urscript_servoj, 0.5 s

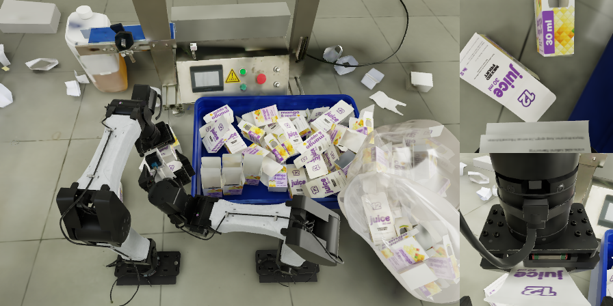R joints 73 89 56 16 48 5, 246 157 244, 90 40 -20, 42 -90 12, 94. L joints -5 93 87 -72 3 -30, 332 186 180, 20 -6 -98, 41 -90 14, 67. Camera -87 -17 875, 49 -3 -87, -2 -100 2
servoj([1.2759, 1.5532, 0.9721, 0.2865, 0.8359, 0.0942]) # right
rq_move(2) # right
servoj([-0.0820, 1.6186, 1.5153, -1.2588, 0.0482, -0.5235]) # left
rq_move(74) # left

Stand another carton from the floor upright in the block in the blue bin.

servoj([1.2606, 1.5587, 0.9747, 0.3132, 0.8169, 0.0850]) # right
rq_move(0) # right
rq_move(77) # left
